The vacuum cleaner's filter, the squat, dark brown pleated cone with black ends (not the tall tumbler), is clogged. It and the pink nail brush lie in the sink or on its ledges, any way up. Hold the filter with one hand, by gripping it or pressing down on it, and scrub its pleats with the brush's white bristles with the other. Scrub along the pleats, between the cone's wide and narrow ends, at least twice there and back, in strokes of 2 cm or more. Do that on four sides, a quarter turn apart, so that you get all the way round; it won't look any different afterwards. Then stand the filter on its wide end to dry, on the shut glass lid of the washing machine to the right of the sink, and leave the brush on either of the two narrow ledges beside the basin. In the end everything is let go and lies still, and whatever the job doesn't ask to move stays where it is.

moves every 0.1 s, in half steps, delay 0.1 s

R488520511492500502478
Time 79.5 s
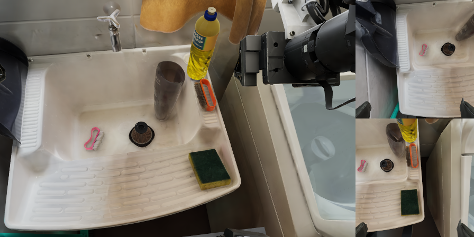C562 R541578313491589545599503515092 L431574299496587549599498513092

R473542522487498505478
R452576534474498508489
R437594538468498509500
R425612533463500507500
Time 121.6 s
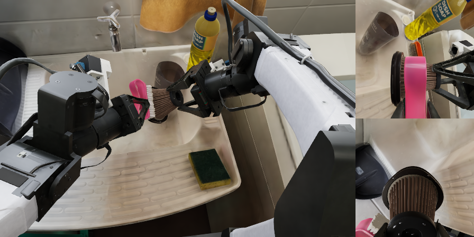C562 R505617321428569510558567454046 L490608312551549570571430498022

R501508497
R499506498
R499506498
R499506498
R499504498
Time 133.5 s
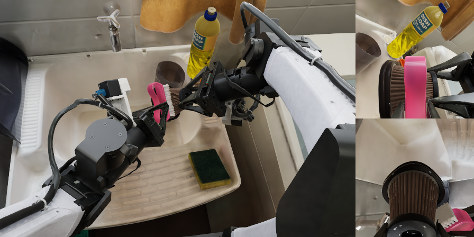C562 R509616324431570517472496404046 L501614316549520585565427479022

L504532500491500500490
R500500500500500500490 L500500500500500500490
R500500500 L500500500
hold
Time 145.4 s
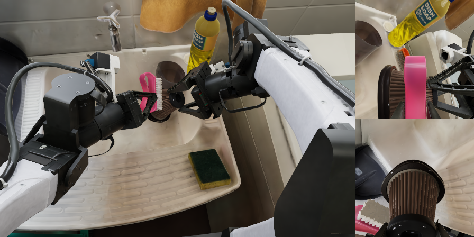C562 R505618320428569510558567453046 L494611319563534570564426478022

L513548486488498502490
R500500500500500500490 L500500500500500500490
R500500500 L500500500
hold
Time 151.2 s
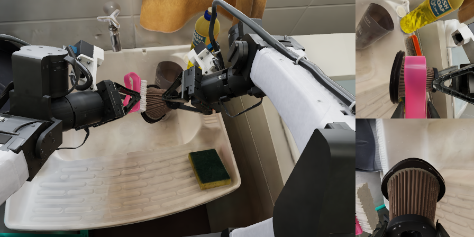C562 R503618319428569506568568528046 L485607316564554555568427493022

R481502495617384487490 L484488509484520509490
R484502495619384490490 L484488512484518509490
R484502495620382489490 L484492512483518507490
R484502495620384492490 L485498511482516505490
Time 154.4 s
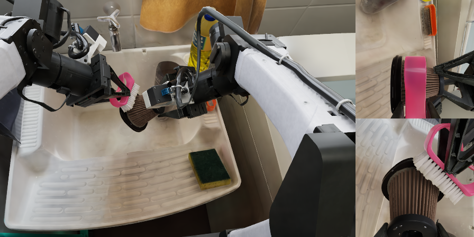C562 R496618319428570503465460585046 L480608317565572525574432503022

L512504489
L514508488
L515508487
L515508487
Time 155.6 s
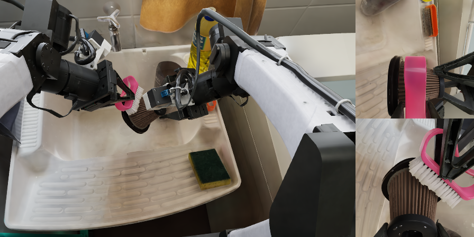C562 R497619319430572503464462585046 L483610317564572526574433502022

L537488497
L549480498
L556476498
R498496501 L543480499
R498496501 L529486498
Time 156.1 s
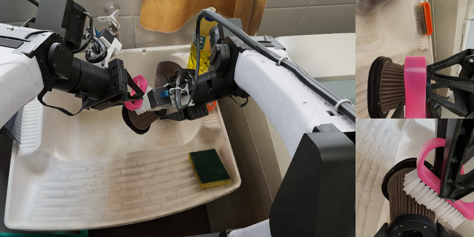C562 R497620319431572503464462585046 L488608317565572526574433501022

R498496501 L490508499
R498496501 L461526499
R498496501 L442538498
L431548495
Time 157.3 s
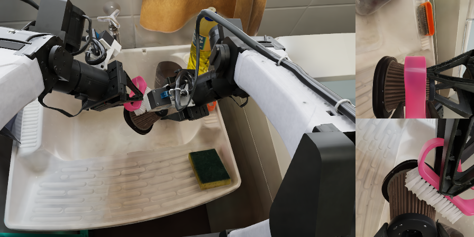C562 R497620319432573503464463585046 L489609317565572526574433500022

R493492499 L492504498
R493492499 L460522498
R495492498 L441534497
L433544494
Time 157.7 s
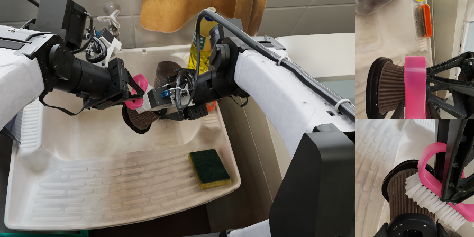C562 R496619319428570502465461585046 L482610318565571529573432503022

R504502502 L457538490
R505504502502500495490 L480530488499506503490
R506506503501500493490 L522508485498506504490
R506506503501502493490 L551492485496502505490
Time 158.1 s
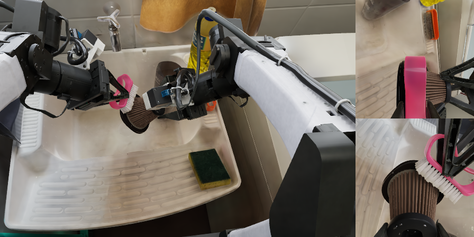C562 R496618319428569502465461585046 L479611318566570529573431500022

R506504503501502493490 L570482486496500505490
L580468487
R497494502 L558468493
R492490502501500506490 L537476493
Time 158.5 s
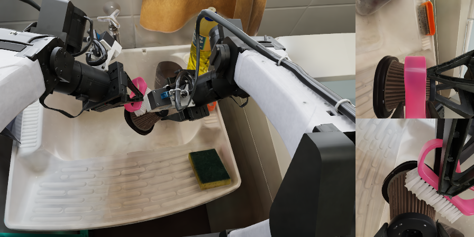C562 R498620319432573503463463585046 L489609317565572526574433500022

R492490502501500506490 L492502498
R492492502501500506490 L460520498
R494492501 L441532497
R497496499 L433542494
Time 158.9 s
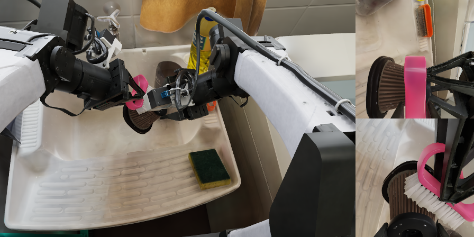C562 R496619319429570503465461585046 L482610318564571529574432503022

L457534490
R504504500 L480528488498506501490
R507506501 L493488488497506502490
R507506501 L493454488493502504490
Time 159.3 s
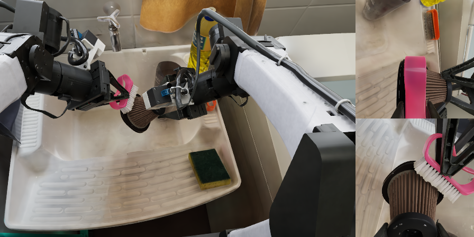C562 R496618319429570503465461585046 L479611317566570527573432501022

R504506500 L494440501
R505506502 L495438519509500504490
R504506500 L495460516507500505490
R504508500 L495476512505500504490
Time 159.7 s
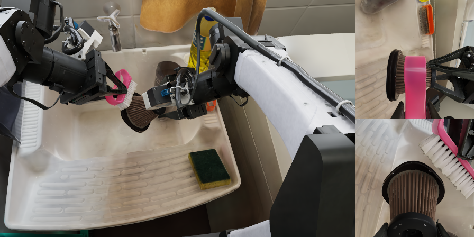C562 R496618319429570503465461585046 L479602317566571525573432503022

R504506500 L494488510
R503504498 L495492507
R502504499 L495494507
L496496505
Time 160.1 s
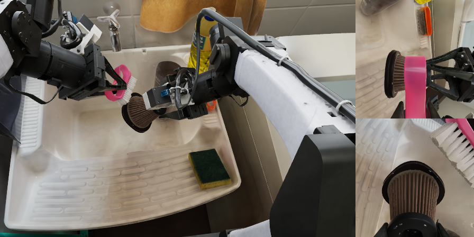C562 R496619319430571504465461585046 L479601317565571525573432503022

L496496505
L496496505
L496496505
L498496504
hold
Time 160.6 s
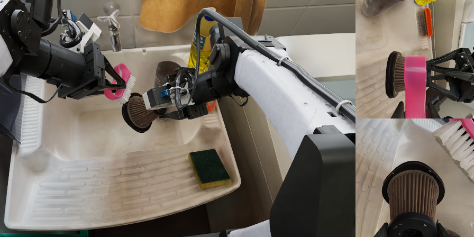C562 R496619319430571504465461585046 L478601318564572526574433502022

hold
hold
hold
R525504504494508494490 L486510512504498507490
R552504510488518486490 L474520524505494513490
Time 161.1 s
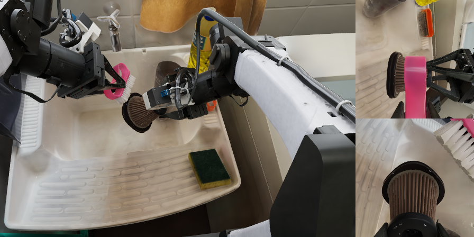C562 R498619319431572503465463586046 L477601318563573527575434502022

R590504518481530479490 L454536537507492521490
R616502526477538472490 L441548547507490528490
R639504523472546467490 L428558552507488533490
R652506517469548465490 L419560555510486538490
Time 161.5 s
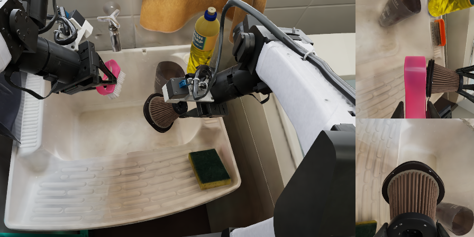C562 R514618320440580506479477595046 L470607325553578532582443503022

R659504513469550465490 L407562555510484542490
R663502512471550466490 L400568550507484544490
R662498507476548470490 L393574542501482547490
R662496503477548472490 L387576536500482548490
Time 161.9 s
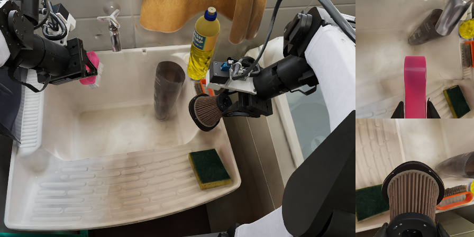C562 R541616321455589508505493600046 L456615335533584543592460507022

R664496497478544473490 L383572529498480549490
R663496491481542474490 L380572524496480550490
R663498488484538472490 L380572515494480550490
R662496486486536471490 L379572509491480549490
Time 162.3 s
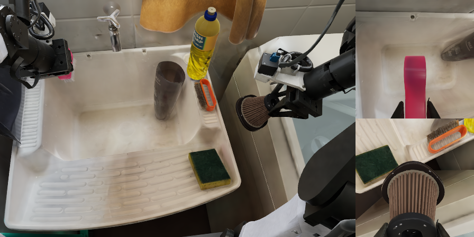C562 R568613321469594511529498596046 L438623342508587548597483515022

R662496486487530468490 L381568501490480547490
R661498485489528467490 L382566495488478548490
R651500479489524469490 L405564487488482539490
R643502472488520470490 L429564480487486530490
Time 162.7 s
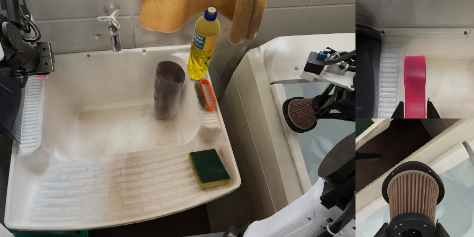C562 R594610319487598514545493589046 L421629346484586548597505525022

R613516473487514477490 L452566476487490521490
R587530476487510482490 L467564478488492516490
R552544482490504490490 L481564479489494509490
R531550489492500493490 L490562478490496506490
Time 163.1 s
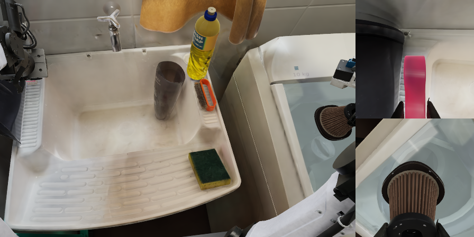C562 R610612317499599513552489585046 L415636346474585546595514528022

R511556487490498499490 L494558478490496503490
R502552483489498501490 L496554477492496502490
R502536483491498500490 L499544478492496502490
R501522486491498500490 L499536478491498500490
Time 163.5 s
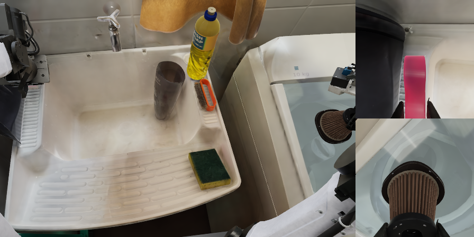C562 R610617316499599511552491585046 L414639346473585545595515529022

R504516486493498499490 L500530479491498500490
R504514486493500499490 L500528479493498499490
R502514487493500499490 L498528480493496499490
R502514487493500499490 L500530479493496499490
R503512489 L500524484494498501490
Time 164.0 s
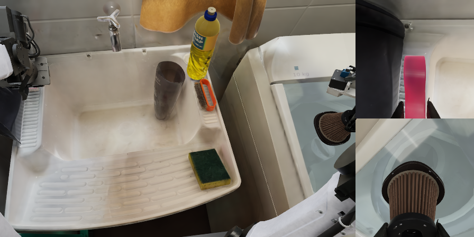C562 R610618316499600510552492585046 L415641345473586544595515528022

R502508492 L499516489
R502506496 L498504497
R501506497
R500504500
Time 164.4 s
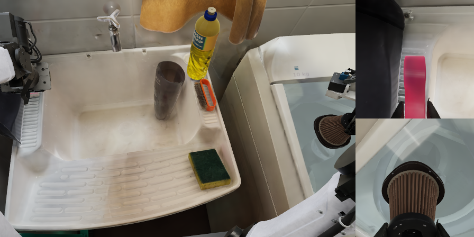C562 R610618315499600508552493585046 L414643343472587542594516529022

hold
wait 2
R500508500 L500506500
R500514500 L497512499500504500490
R500512500 L497512499
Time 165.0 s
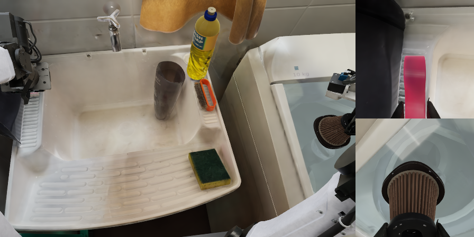C562 R611620315500600508552493585046 L414643344472586543594516529022

R497512499 L496516498499508498490
R500514500 L499518498499510498490
R497512499 L501516497499510498490
R498512501 L506518499496510498490
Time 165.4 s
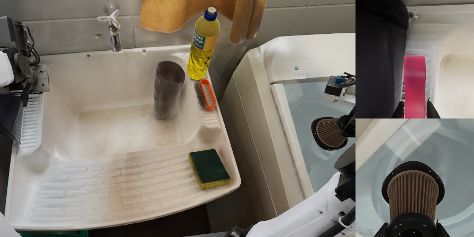C562 R611622315499600508552494585046 L412646343472586543594517528022

R498514501 L507518501498508497490
R497510499 L506514503499506498490
R497512499 L505516502
R500500500 L500500500500500500490
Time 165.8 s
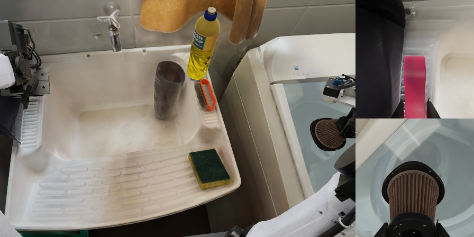C562 R611623315500600508552493585046 L412647343472585544595517527022

L500500500
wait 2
L502506499
L502512499
L502518499
L502524499
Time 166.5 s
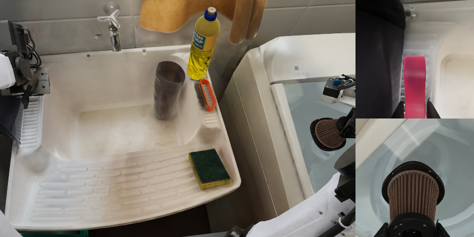C562 R611623315500600508552493585046 L412647344472585544595517527022

L500500500500500500490
L500500500
hold
hold
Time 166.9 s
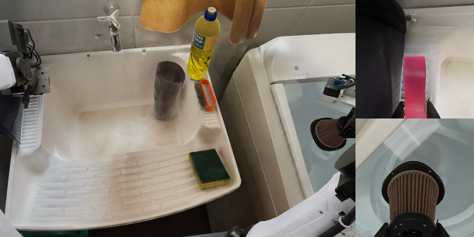C562 R611623315500600508552493585046 L412647344471584545595518527022

hold
R501500502502500499526 L500500500500500500519
R501500502502500499526 L500500500500500500519
R497500499500500500522 L500500500500500500515
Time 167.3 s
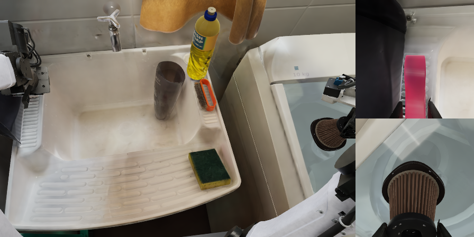C562 R611623315499600508552493585070 L412647344472585545595518527039

hold
hold
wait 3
R499478498 L506482494
R501458497 L512464484
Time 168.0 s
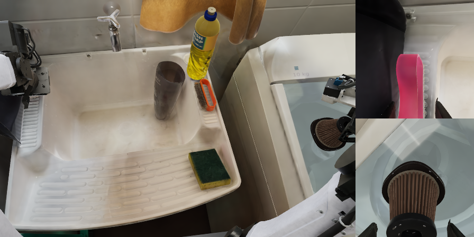C562 R611623315499600508552494585071 L412647344472585545595518527039

R505430493 L523438471
R513416490504500495500 L533408465505500502500
R515434473504500495500 L545396466511500503500
R517454465504498495500 L555404467511500503500
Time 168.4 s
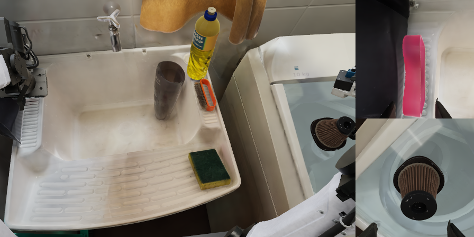C562 R611612312499600507552494585071 L415638338472586542595518527039

R511472462 L556428466507500501500
R506470469504496495500 L548444466
R499470482506496494500 L535456473
R494472490504498495500 L528464477
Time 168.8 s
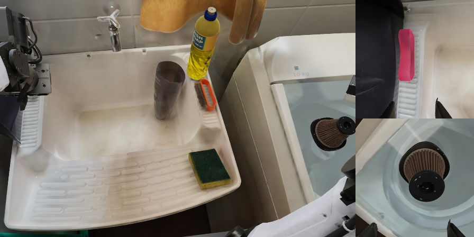C562 R613611307499600507552494585071 L422630333472586543595518526039

R492480493 L522474485
R492484493 L516480488
R493484495 L514484492
R493484495 L514486492
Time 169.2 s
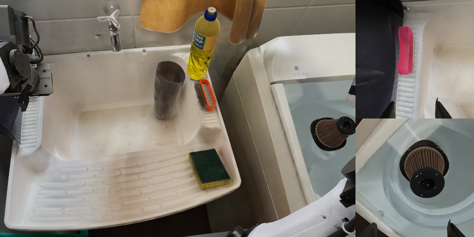C562 R613610307500600508552494585071 L423629332471585543594518527039

R493486495 L512484493
R495492496 L512486493
R496498498 L510486497
L505492497
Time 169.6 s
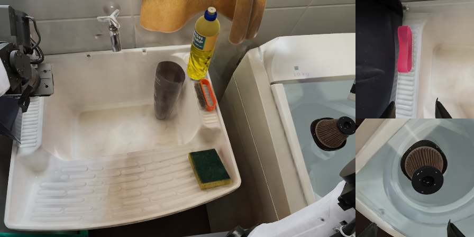C562 R612608306501600508552492585071 L424627332471585545595518527039

hold
hold
hold
hold
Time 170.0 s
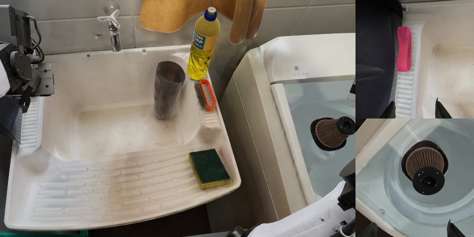C562 R612608306500600508552493585071 L424627331471585545595518527039

hold
hold
hold
hold
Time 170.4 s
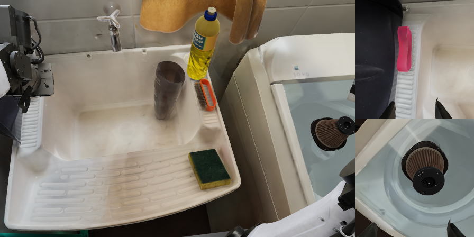C562 R612608306500600508552493585071 L424627331471585545595518527039

hold
hold
hold
hold
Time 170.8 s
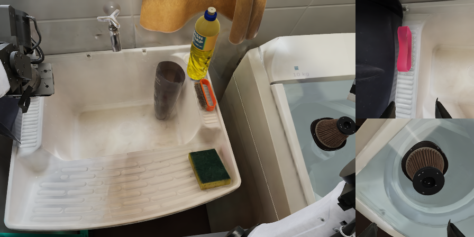C562 R612608306500600508552493585071 L424627331471585545595518527039

hold
hold
hold
hold
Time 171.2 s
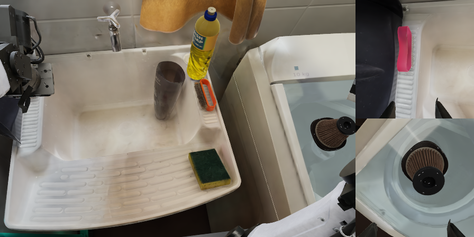C562 R612608306500600508552493585071 L424627331471585545595518527039

done
